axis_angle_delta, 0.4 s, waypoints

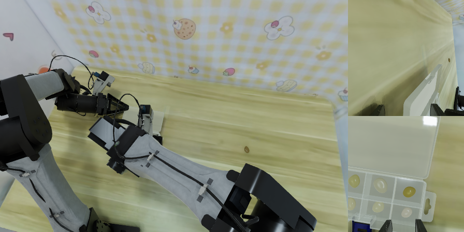R 262 138 43, 40 1 -91, 5 -100 1, 25. L 379 249 35, 18 -86 -47, -22 -51 84, 49. Camera 101 11 615, 41 10 -91, 11 -99 -6

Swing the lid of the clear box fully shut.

right position: 1.0 -0.3 -1.5; rotation: 0.44 0.82 0.37 0.4; gripper: 2.6
left position: -0.1 -0.9 0.1; rotation: 0.42 -0.89 0.19 1.0; gripper: 4.8
